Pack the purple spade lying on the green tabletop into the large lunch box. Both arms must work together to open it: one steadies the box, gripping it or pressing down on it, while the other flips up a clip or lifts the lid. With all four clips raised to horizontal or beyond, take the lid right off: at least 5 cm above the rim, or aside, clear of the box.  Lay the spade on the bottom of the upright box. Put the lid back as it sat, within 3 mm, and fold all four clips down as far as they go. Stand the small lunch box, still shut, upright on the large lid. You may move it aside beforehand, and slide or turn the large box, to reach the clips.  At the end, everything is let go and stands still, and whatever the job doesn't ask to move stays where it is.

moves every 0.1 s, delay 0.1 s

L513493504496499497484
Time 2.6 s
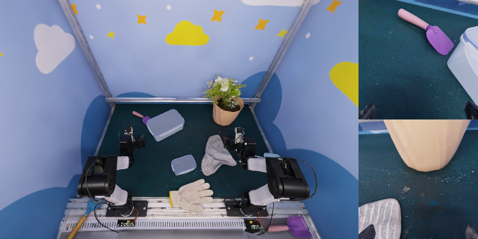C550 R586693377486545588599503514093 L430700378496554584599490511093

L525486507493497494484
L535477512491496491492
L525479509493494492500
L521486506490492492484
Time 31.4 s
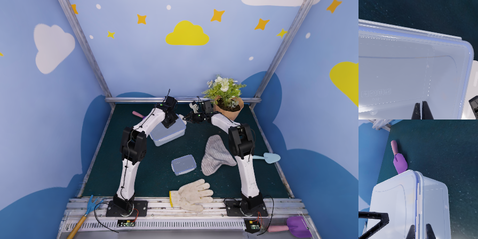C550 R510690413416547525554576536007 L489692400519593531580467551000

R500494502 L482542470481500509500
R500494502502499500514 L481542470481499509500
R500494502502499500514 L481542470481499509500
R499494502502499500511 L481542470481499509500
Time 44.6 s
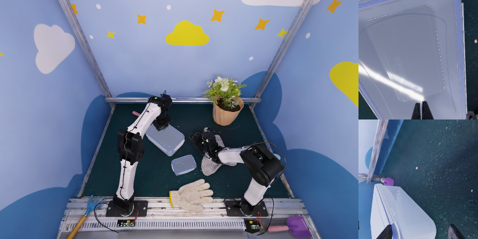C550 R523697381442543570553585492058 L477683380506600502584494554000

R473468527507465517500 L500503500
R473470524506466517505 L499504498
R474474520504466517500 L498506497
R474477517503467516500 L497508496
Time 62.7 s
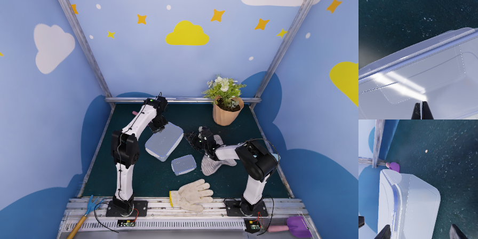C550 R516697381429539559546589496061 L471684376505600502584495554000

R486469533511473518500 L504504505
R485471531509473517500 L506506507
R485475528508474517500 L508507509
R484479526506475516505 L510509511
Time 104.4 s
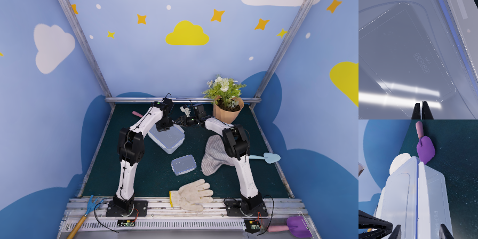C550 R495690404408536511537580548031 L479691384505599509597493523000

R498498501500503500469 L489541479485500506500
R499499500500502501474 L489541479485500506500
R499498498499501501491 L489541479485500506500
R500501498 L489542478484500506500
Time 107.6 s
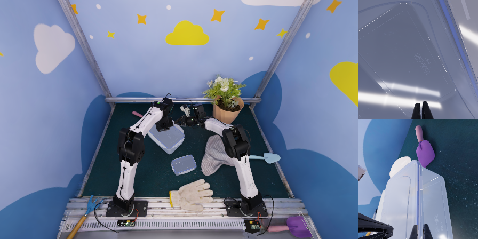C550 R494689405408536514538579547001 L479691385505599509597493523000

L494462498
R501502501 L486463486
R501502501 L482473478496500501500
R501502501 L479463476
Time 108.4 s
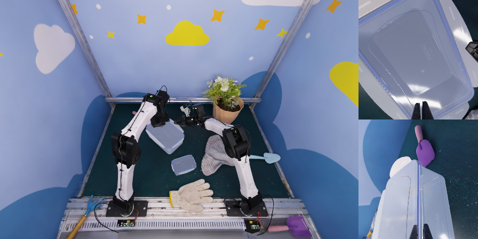C550 R494689405408536514539580547001 L472672380506599512597492524003

R497469497509496493499 L459494513504489497500
R494461494511497492499 L458499518505487497500
R492454492514498492499 L462499520507487496505
R491447493517498494499 L464495522509487496505
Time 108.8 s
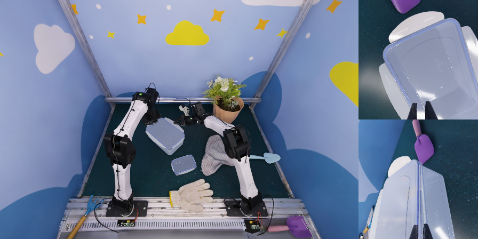C550 R493686401412546512546575548001 L459673384504599514593491537008

R489441495519499495499 L463493523510486496508
R488438497520499496499 L462492524510485496506
R487437498521499496499 L462493524510485496500
R486438497521499496499 L462495524509485496506
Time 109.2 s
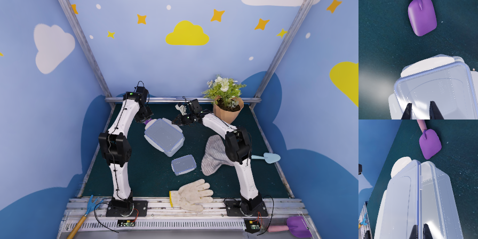C550 R489677397417554513552566554001 L446673391503598521586486549016

R485440495521499496499 L461497525509485496506
R485442494521500496499 L462500526509485496500
R484443492521500497499 L462502529509485496506
R484442492521500497499 L463503531509485496506
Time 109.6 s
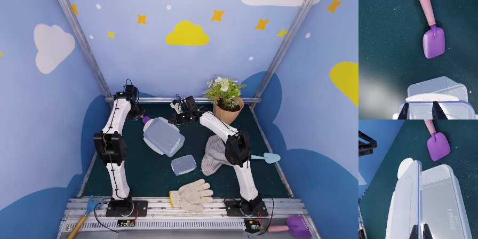C550 R484669391422560517556555562001 L434673397501596528577481561025

R484442493521500498499 L464502531509485496500
R489436499519501500499 L467505534509484496506
R494431504516501502499 L469508537510482496506
R498435509514501505499 L477508532508485497500
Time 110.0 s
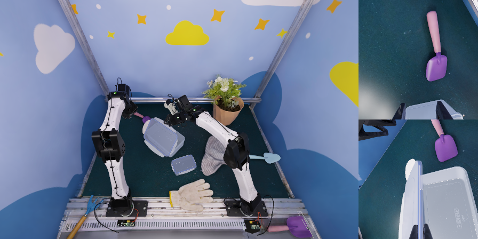C550 R479659385426564521558545568001 L423675406499594534566475571033

R504442515511501505499 L483513534508487499506
R510458518507501503499 L488515538509489501506
R510469519506501502499 L491512535509492501500
R521478520507501501499 L497516536509492502506
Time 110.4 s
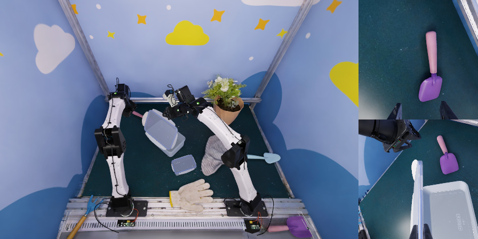C550 R480644387424560526557542570001 L419682415495593538558472576039

R531487517507500499499 L503517537509493502506
R534487517509500499499 L508517540510493503500
R538476515512499501499 L512521541510493503506
R539461514516498504499 L511522541510492503506
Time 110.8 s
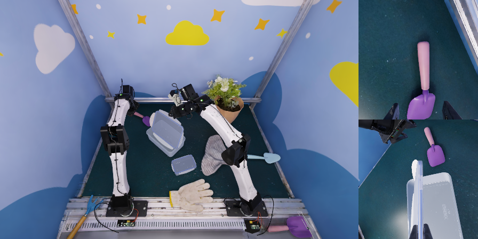C550 R490652390431569524563540567001 L423689424491590542555469578047

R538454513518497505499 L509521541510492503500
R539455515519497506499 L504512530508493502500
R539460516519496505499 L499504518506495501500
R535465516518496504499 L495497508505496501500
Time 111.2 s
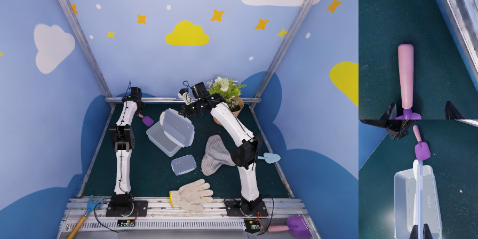C550 R504648391434570527564534569001 L427696433487588545552467579050

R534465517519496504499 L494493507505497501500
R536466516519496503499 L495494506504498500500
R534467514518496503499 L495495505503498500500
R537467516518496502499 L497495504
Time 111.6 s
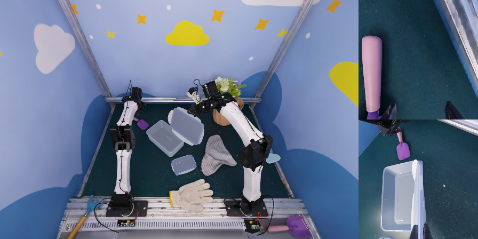C550 R517647393435570531564528571001 L426696434486587547551466579050

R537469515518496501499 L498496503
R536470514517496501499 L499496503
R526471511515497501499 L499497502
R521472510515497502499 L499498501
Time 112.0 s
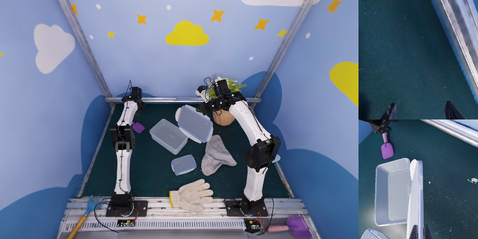C550 R528645396437570534564523573001 L426695434486587548551465579050

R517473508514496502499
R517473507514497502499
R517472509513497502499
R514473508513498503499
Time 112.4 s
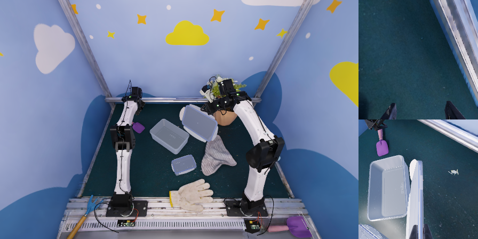C550 R534645396438571535564519574001 L426695435486586548551464578050

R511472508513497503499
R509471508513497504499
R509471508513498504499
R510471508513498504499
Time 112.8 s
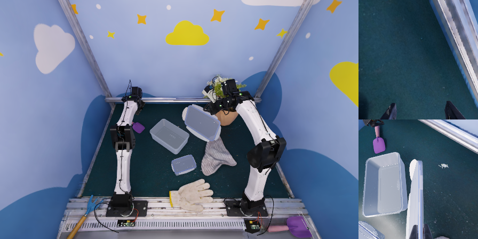C550 R537646397439571535564518575001 L426695435486586548551464578050

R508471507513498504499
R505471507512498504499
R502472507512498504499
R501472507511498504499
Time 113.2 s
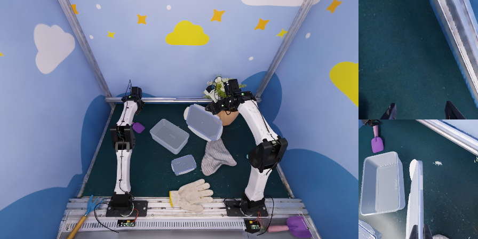C550 R538645397439571536564517575001 L426695435486586548551464579050

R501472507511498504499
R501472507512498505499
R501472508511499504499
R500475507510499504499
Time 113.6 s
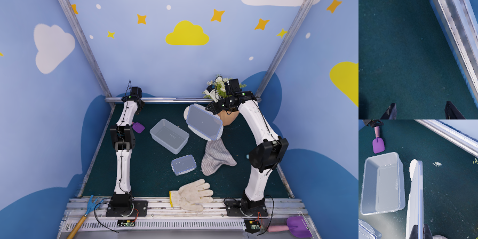C550 R539642397438568538563515577001 L426695435486586548551464579050

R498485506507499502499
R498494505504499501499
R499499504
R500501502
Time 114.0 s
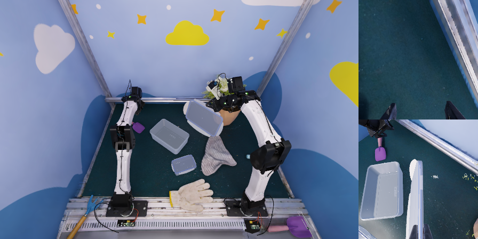C550 R539638398436564541561511578001 L426695435486586548551464579050

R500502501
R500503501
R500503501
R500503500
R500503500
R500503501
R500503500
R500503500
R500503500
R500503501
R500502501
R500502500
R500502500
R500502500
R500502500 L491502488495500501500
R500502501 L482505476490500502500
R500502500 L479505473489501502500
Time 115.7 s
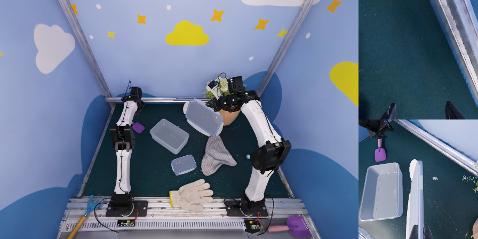C550 R539637398436564542561511578001 L424696433485587546550466580050

R500502500 L475504466486501503500
R500502500 L475497463486503503500
L482493467488503503500
R500502500 L482497466487503503500
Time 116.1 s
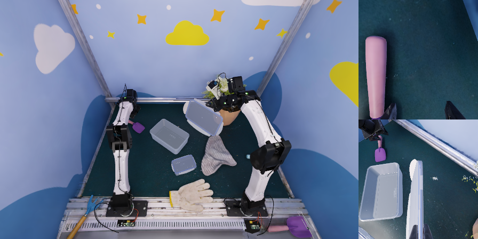C550 R539637398436564542561511578001 L415700424483593534550478584050

R500502500 L483503467486503503500
L488505473488503503500
L492511479489503504500
L497515486491503504500
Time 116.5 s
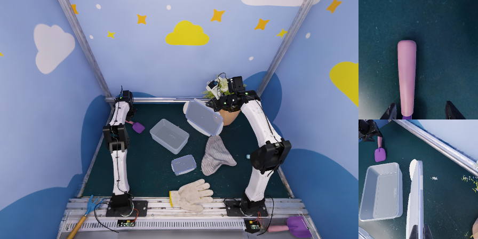C550 R539637398436564542561511578001 L411701418482595525551487585050

L499519489491502504500
L500524490491502504500
L500528491490502504500
L500527492491502504500
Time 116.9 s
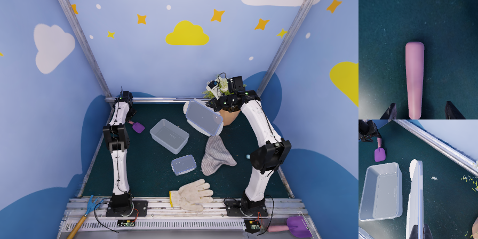C550 R539637398436564542561511578001 L410704417480595522551491586050

L501524493491502504500
L502517494493502503500
L503515495495502502490
L503516494495502502490
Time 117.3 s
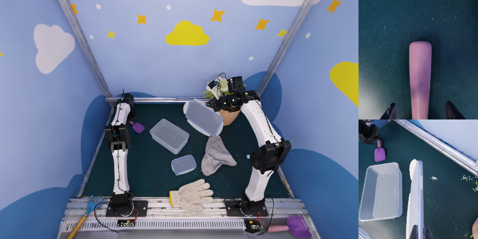C550 R539638398436564542561511578001 L409707417478596519551495586046

L503518494495502502494
L503518495495502502500
L503516495496502501500
L503515495496502501500
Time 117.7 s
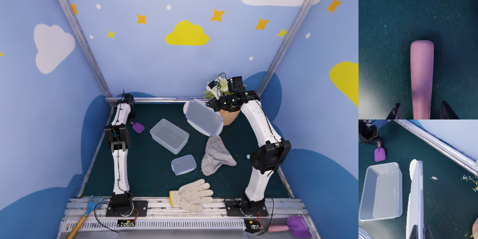C550 R539638398436564542562511578001 L409709416478596518551496586040

L503515495496502501500
L503512496496502501500
L503511496496502501500
L503511496496502501500
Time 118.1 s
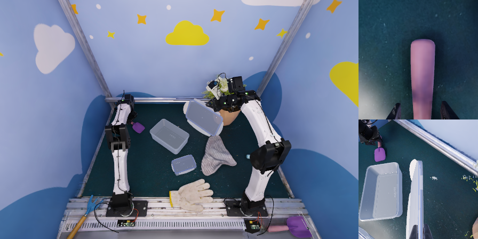C550 R539638398436564542562511578001 L409710416478596517551496586040

L502510496497501501500
L501507496
L500504497
hold
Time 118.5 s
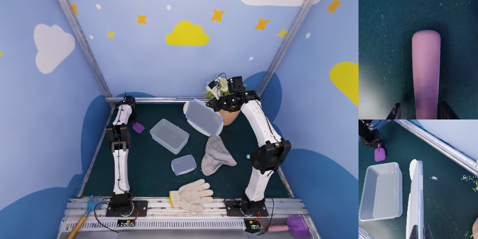C550 R539638398436564542562511578001 L410713415477596514552500585040

L499498502
L499498501
L500498501
L500498501
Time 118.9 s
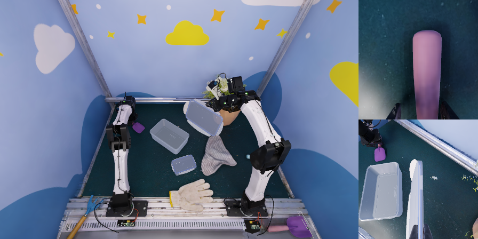C550 R539638398436564542562511578001 L410713415477596515552499585040

L500498500
L500498500
L500498500
L500498500
L500498500
L500498500
L500498500
L500497501
L499497501
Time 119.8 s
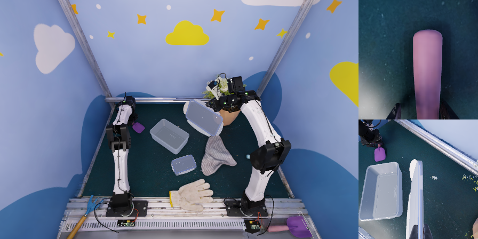C550 R539638398436564542562511578001 L410713415477596514552500585040

L500497501
L500497501
L500497501500500500460
L500497501500500500460
L500497501500500500480
L500499500500500500480
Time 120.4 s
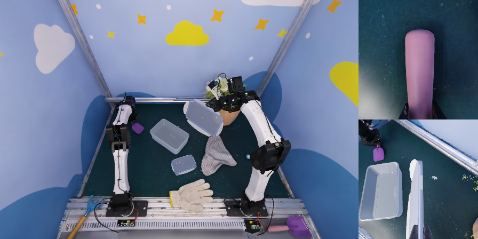C550 R539638398436564542562511578001 L410712415477596515552499585020

L500501499500500500480
L500494499
L500486499
L500470500502500498490
L500458501505500497490
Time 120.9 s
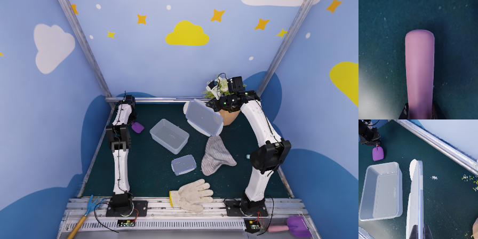C550 R539638398436564542562511578001 L410708416477596516552498585020

L515455488503498491490
L532451476500496486490
L544441469500493482490
L551436467501491480490
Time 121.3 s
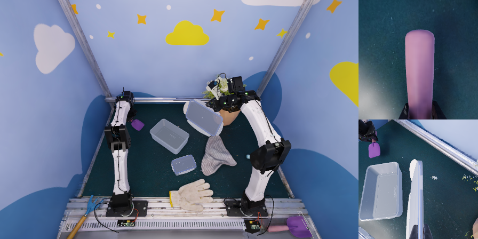C550 R539638398436564542562511578001 L415698412484598515549495587020

L553445470501492481490
L549457471500493483490
L544468474499493485490
L543478475499497492490
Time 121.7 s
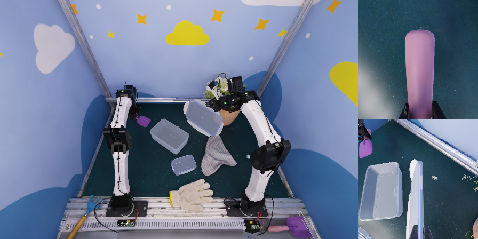C550 R539638398436564542562511578001 L430683405498599516543486589020

L544483475499500497490
L545484477501503501490
L543484484504504504490
L540486487505503506490
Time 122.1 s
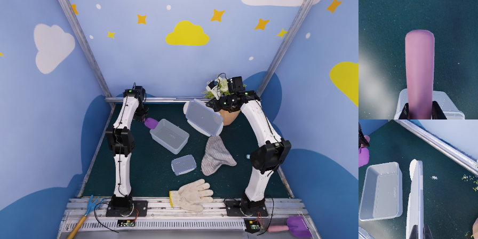C550 R539638398436564542562511578001 L445681397499599512548490587020

L537489489506502507490
L524491493505500505490
L524492492505501505490
L527490491505501505490
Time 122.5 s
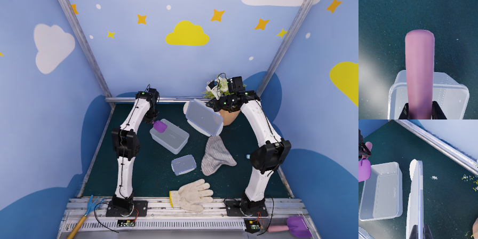C550 R539638398436564542562511578001 L457681393494599514554491584020

L532490488505502507490
L526489490505502505490
L525490489504502505490
L521491489504500505490
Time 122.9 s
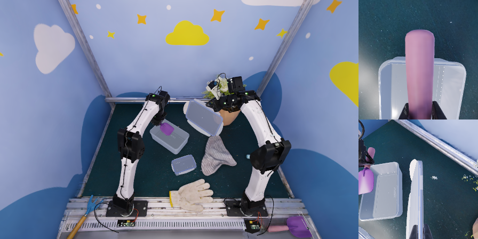C550 R539638398436564542562511578001 L469681390489598517559492580020

L519491490503500505490
L519492489503500505490
L517493491502500504490
L508496494501499504490
